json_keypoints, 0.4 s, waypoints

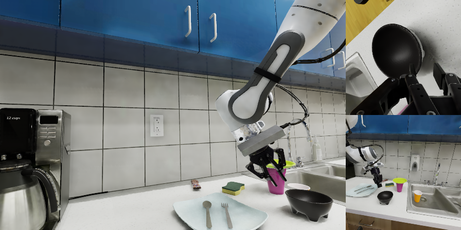R 448 -83 239, -26 -43 -86, 43 75 -50, 32. Camera 14 457 417, 93 -35 8, -35 -94 -2
{"arm": {"points": [479.2, -31.0, 342.5, 437.2, -102.3, 251.8, 459.5, -63.2, 225.7]}}

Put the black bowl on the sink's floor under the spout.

{"arm": {"points": [461.8, -58.5, 278.0, 420.0, -130.0, 187.3, 442.5, -90.6, 161.1]}}
